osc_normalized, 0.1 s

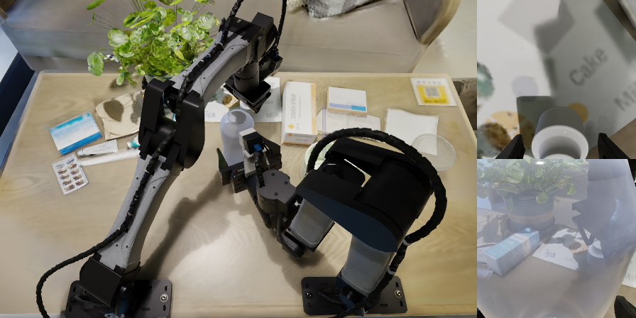R 295 -11 97, 92 37 -13, 37 -93 1, 92. L 467 -35 32, 12 -7 -99, -70 -71 -4, 60. Camera -81 3 723, 48 -1 -88, -2 -100 1

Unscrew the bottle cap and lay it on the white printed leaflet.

[-0.060, -0.024, 0.030, -0.012, 0.038, -0.003, -1.00, -0.036, 0.021, 0.076, 0.003, 0.005, 0.000, -0.32]
